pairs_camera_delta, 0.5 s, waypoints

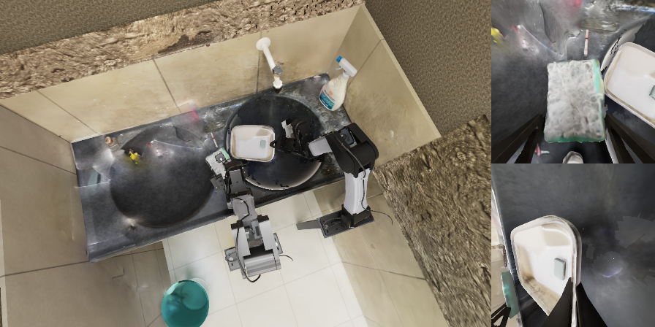R 124 -87 1146, -67 -5 74, 72 22 66, 4. L -83 32 1029, -34 -34 88, 87 -48 15, 91. Camera 1025, 0 -27 -96

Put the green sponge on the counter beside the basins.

R: grip=-4 | L: position x=-12 y=-22 z=+11 rotation rx=+2.6 ry=-1.0 rz=-1.1 grip=+1
